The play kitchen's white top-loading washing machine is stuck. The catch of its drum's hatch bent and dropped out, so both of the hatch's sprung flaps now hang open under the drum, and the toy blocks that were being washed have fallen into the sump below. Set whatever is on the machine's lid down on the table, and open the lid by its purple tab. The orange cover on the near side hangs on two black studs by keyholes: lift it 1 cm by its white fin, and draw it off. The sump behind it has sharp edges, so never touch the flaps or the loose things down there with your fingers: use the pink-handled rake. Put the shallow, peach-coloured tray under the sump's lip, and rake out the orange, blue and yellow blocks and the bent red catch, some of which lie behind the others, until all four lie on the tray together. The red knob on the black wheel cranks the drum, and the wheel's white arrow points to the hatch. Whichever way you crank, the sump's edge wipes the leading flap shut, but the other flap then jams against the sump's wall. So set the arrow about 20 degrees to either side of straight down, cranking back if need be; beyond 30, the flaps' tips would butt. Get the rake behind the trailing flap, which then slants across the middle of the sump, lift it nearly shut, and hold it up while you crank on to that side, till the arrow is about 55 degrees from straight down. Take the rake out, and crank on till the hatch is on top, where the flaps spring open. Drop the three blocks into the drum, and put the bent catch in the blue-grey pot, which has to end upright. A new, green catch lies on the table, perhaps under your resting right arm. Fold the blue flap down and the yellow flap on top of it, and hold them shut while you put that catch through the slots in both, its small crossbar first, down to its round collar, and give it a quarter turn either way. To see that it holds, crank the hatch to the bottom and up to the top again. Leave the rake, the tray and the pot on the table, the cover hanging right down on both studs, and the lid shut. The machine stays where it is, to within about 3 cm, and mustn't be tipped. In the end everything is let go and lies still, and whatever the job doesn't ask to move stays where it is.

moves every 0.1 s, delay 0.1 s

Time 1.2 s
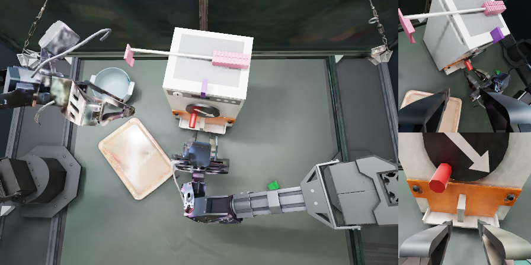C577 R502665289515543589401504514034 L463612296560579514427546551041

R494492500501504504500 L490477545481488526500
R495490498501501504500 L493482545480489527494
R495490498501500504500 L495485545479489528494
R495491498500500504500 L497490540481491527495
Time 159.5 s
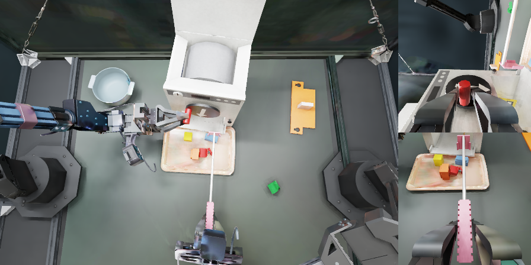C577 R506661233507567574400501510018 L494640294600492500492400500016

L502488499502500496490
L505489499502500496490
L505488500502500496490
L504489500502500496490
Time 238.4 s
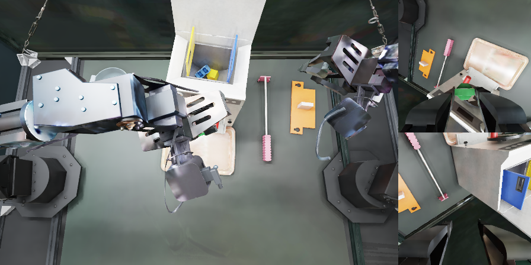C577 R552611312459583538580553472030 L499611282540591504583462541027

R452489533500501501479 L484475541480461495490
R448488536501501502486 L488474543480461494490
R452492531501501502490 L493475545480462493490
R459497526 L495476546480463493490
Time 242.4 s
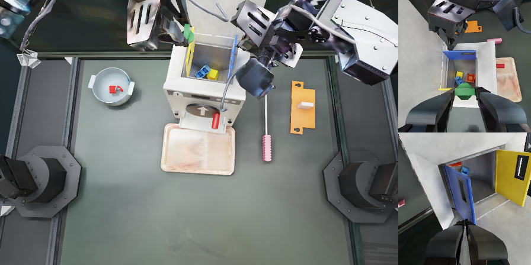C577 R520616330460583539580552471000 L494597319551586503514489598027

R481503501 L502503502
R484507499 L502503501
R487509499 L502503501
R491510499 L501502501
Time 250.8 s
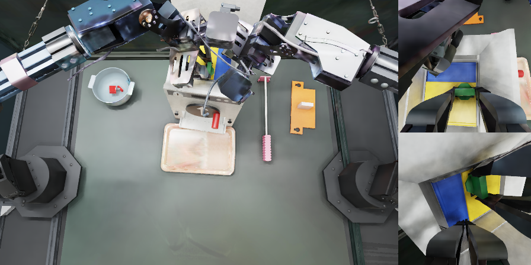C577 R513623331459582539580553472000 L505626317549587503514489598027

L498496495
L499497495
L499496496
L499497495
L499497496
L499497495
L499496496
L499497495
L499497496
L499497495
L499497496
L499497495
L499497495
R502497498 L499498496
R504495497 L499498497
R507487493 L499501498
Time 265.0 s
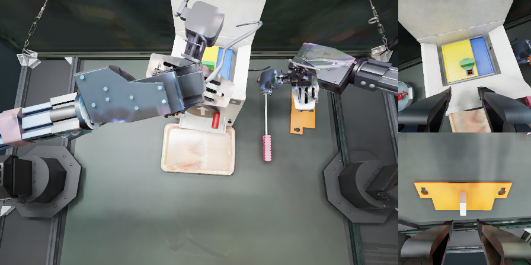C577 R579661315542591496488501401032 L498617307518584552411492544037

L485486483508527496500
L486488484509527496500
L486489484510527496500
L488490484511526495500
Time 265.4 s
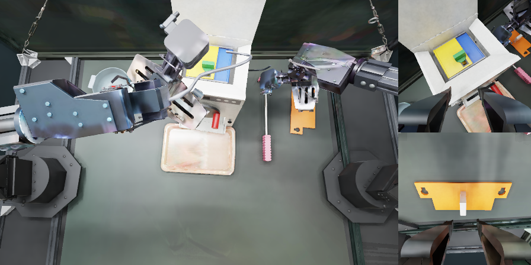C577 R579661315542591496488501401032 L494614302537578550430488571037

L489492483511526495500
L490494485512525494500
L490496485513525494500
L491497485514524494500
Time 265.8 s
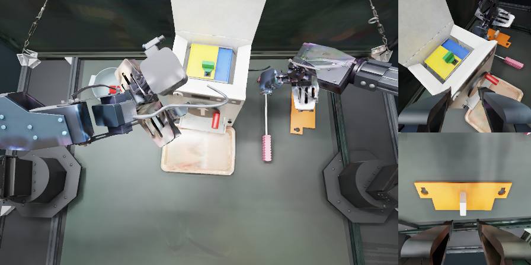C577 R579661315542591496488501401032 L491613296557569545455480587037

L492498486515524494500
L493500488516523494500
L493502489516522494500
L494503491517520494500
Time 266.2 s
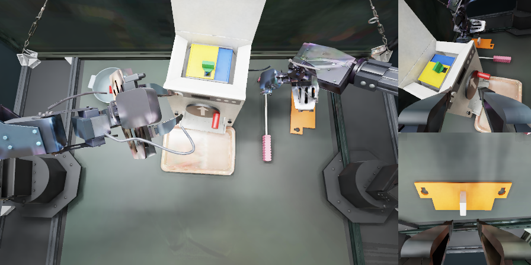C577 R579661315542591496488501401032 L489613291574556538481464591037

L495504492517519494500
L496507492518519494500
L497508494519518493500
L498510495520517493500
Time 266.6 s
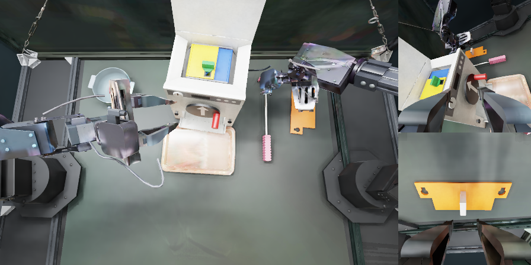C577 R579661315542591496488501401032 L488615288586542529499444583037

L499511495521517494500
L501515495522516494500
L503517496522515494500
L505522500520513493500
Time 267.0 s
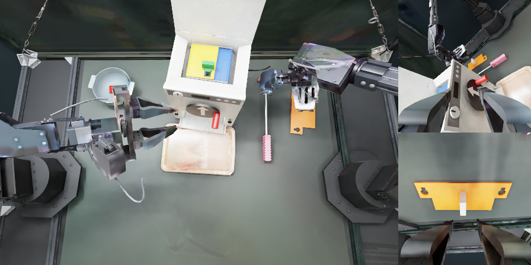C577 R579661315542591496488501401032 L489618286594528519511421561037

L506524502519512493500
L509527504521512494500
L511530504521511494500
L513533506521510493500
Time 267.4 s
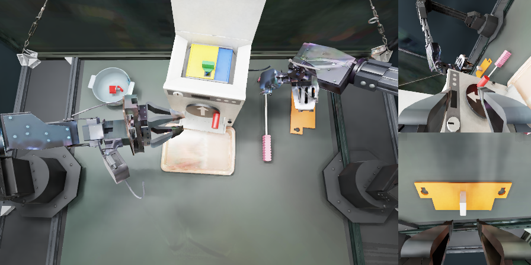C577 R579661315542591496488501401032 L493625287598516510512406533037

L515535508521509491500
L515535510519507491500
L516533510517506490500
L514522509513504492500
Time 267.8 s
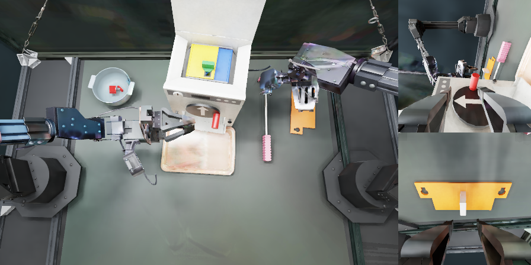C577 R579661315542591496488501401032 L499637289600504501504400506037

L510515507509502494500
L505508505504500496500
L502503503
L500500503
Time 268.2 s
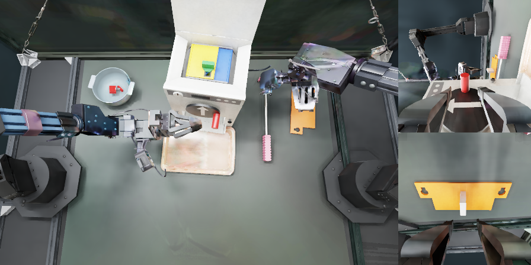C577 R579661315542591496488501401032 L502641290600498499498400497037

L500500503
L500500502
L500500502
L500499503
hold
L499500503
hold
hold
L500500502
L500500502
L500500502
hold
L500500502
L499501502
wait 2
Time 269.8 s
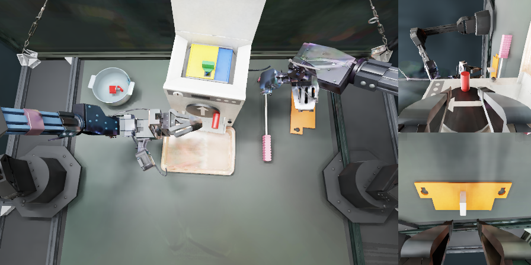C577 R579661315542591496488501401032 L502641291600497500497400498037

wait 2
L504500499
L508501499
L515500500
L521500498
L523499496
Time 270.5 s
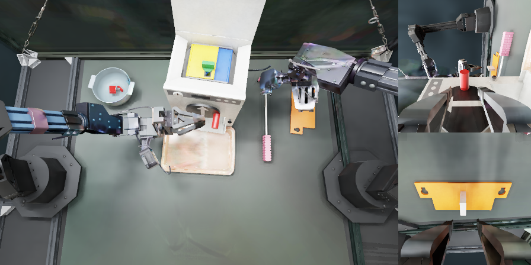C577 R579661315542591496488501401032 L506641293600498501498400498037

L523498495
L518498496
L513498496
L508498496500501500462
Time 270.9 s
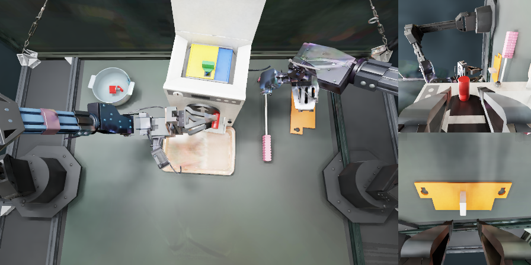C577 R579661315542591496488501401032 L512641293600498501498400498037

L504498496500501500462
L502499496500501500477
L502499496500501500485
L502499496500501500485
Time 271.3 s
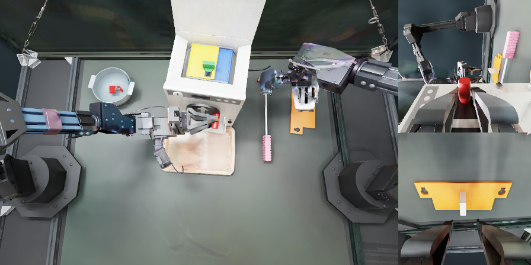C577 R579661315542591496488501401032 L512641293600498501498400498016

L502498496500501500485
L502499496
L502498496
L502498496
L502498496
L502499496
L502499496
L502498496
L502498496
L502498496
L502498496
L502498496
L502498496
L502498496
L501497496
L499496496500501498490
L496492496500501496490
L493489497500500495490
L491484496501500493490
L489481497501500491490
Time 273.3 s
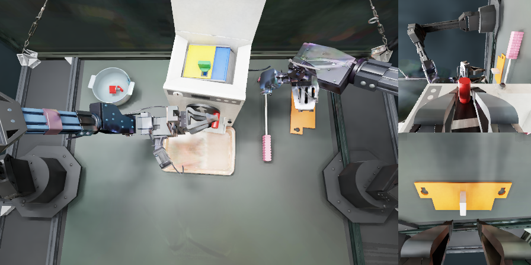C577 R579661315542591496488501401032 L512639293600494501494400499016

L486480497501501491490
L484481498502501492490
L481485498502501494490
L480488498502501495490
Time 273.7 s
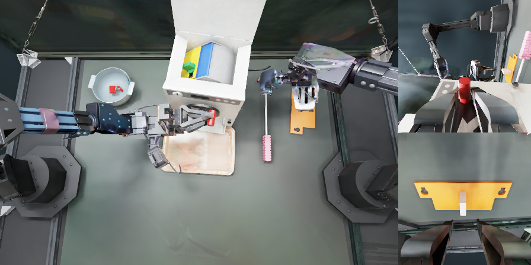C577 R579661315542591496488501401032 L508633293599484502484401499016

L479492499502501497490
L478496499
L479500498
L479504498501500502490
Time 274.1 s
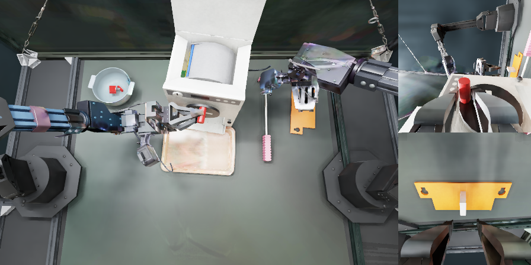C577 R579661315542591496488501401032 L502632294598481501481402499016

L481508498501501504490
L482510497501501505490
L484514497501501507490
L486515497501501508490
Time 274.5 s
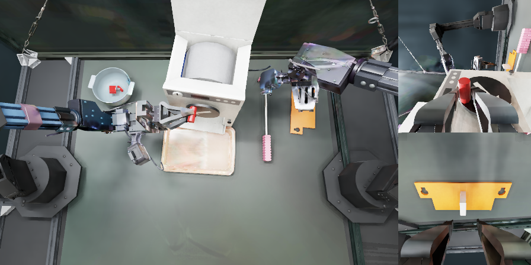C577 R579661315542591496488501401032 L497635295599485501485401498016

L488517496500501509490
L490517497500501509490
L492515496500501508490
L494512496500500506490
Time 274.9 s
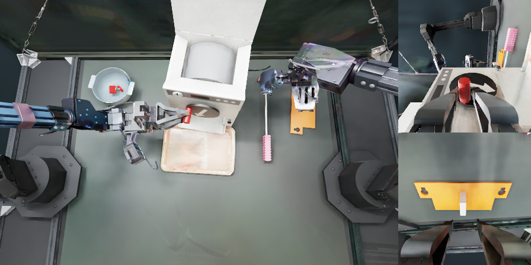C577 R579661315542591496488501401032 L494639296600493501493400497016

L495508496499500504490
L496506495
L496505495
L496504495
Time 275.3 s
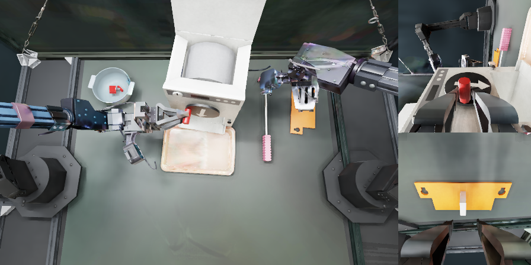C577 R579661315542591496488501401032 L494640296600495501495400497016

L498504495
L500503494
L500503494
L499503495
L499503495
L499503495
L499503495
L499503495
L499503495
L499504494
L499504494
L500503496
L499503495
L499503494
L499503495
R501502499 L500502495499501500490
R503505499 L501499495
R506512499 L503495495500502497490
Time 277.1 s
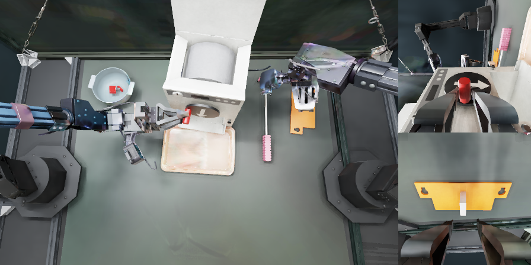C577 R579661315542591496488501401032 L494640296600495502495400498016

R510518498 L506490495500502495490
R512522497 L509485493500502492490
R513523496 L512481493500502491490
R512521497 L516480492500502491490
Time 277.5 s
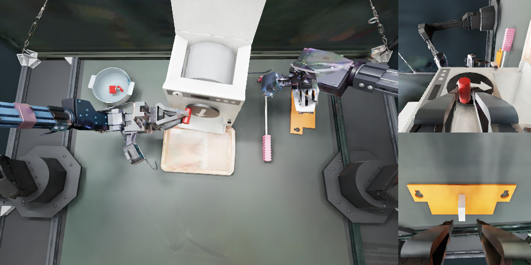C577 R582667315542591496488501401032 L495638296599490502490401499016

R511520496 L520482492501502492490
R509516497 L521487492501502494490
R508514497 L521493491502502496490
R507511497 L521498492
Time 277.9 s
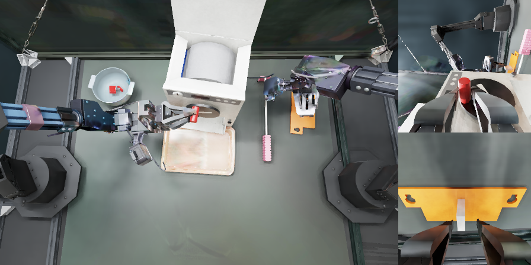C577 R585672314542591496488501401032 L501632295598481501481402499016

R506509496 L521502491
R504505497499500499468 L520506492501501502490
R503504497499500499468 L519508492501501504490
R503498497500500499481 L517512492501501506490
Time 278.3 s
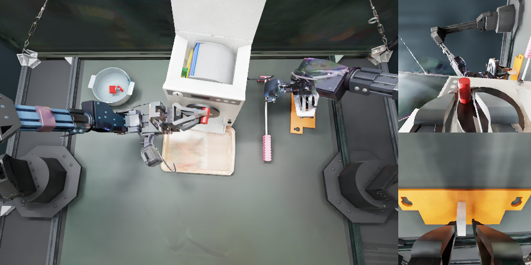C577 R586674314542591496488501401011 L507633294598481500481402499016

R503494498500500499490 L516514493501501507490
R503484497500500499490 L513517493501501508490
R502475498500500500490 L511519494501501509490
R500468500 L507520494500501509490
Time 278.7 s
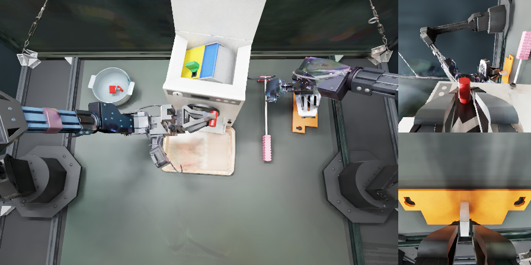C577 R587670314543590495488501401011 L511637293599489500489401498016

R498467500 L505519494500501509490
R497473500 L503515495500501507490
R497480500 L502511496500501505490
R497488500 L501507496500501503490
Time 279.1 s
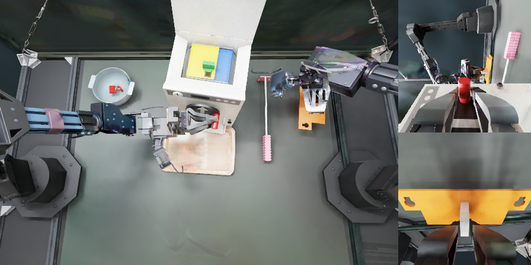C577 R587661314543590495487501401011 L512642293600497500497400498016

R496493500 L500505495
R496496500 L500504496
R496497500 L500503496
R496497500 L500504496
